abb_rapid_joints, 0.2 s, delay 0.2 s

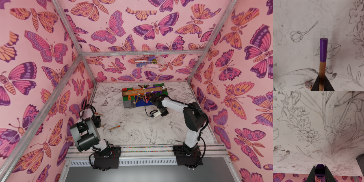R joints 35 108 75 -64 22 -72, 294 -179 57, 12 -37 -92, 95 30 0, 15. L joints 28 86 49 -58 2 -67, 189 399 42, -5 -8 -100, 99 10 -6, 7. Camera -121 73 886, 64 0 -77, -2 -100 -1
T_ROB_R: MoveAbsJ [34.5,107.7,75.0,-63.8,22.3,-71.8], vmax, fine, tool0;
T_ROB_R: g_MoveTo 14.9;
T_ROB_L: MoveAbsJ [28.5,85.6,48.8,-57.7,2.3,-67.3], vmax, fine, tool0;
T_ROB_L: g_MoveTo 6.8;

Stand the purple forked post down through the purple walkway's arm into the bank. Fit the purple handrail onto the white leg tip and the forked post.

T_ROB_R: MoveAbsJ [34.6,107.8,75.2,-64.1,22.3,-71.7], vmax, fine, tool0;
T_ROB_R: g_MoveTo 0.0;
T_ROB_L: MoveAbsJ [28.3,84.3,51.2,-60.8,2.5,-67.6], vmax, fine, tool0;
T_ROB_L: g_MoveTo 0.0;
